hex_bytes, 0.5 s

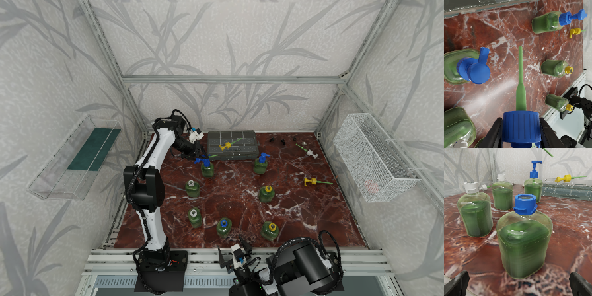R 24 832 174, -42 9 91, 91 0 42, 92. L -90 677 498, 67 74 1, 73 -65 -22, 32. Camera 886, -1 77 64, 100 1 0

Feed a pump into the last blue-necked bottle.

8008008008008008000305589E686F8D9736457FFF
